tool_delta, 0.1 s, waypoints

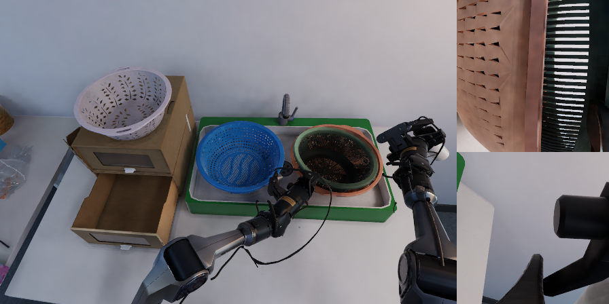R 500 636 520, 50 34 79, 61 -79 -4, 67. L 212 717 440, 68 16 72, 12 -99 11, 7. Camera 889, -5 79 61, 100 6 0

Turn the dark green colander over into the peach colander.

R500501500500500499499 L500500500500500499493
